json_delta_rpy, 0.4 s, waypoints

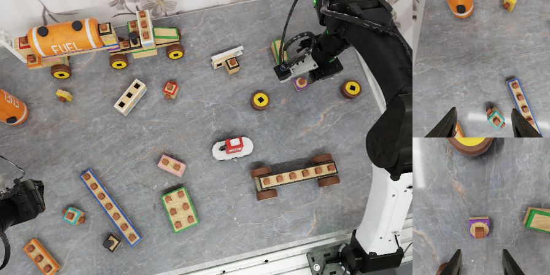R 461 -332 68, 3 3 -100, 99 16 3, 47. L 296 359 155, 50 5 -87, 10 -99 0, 65. Camera 162 7 759, 26 -6 -96, -22 -98 0

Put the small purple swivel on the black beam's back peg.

{"right": {"position": {"x": -0.4, "y": -1.9, "z": -17.2}, "rotation": {"roll": -1.7, "pitch": 1.3, "yaw": 0.1}, "grip": 0.51}, "left": {"position": {"x": 1.0, "y": 0.2, "z": 0.4}, "rotation": {"roll": 0.0, "pitch": -0.1, "yaw": -0.2}}}
